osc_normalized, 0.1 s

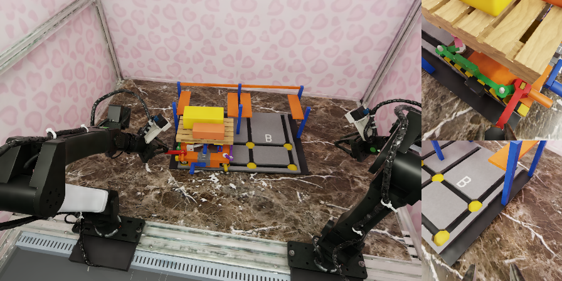R 330 -362 139, 56 59 -58, 72 -69 0, 30. L 258 204 94, 49 -59 -64, -77 -64 0, 17. Camera -278 -32 746, 67 10 -74, 15 -99 0

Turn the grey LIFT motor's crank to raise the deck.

[0.000, 0.000, 0.000, 0.000, 0.000, 0.000, 0.36, 0.017, 0.000, 0.000, 0.000, 0.000, 0.000, 0.75]
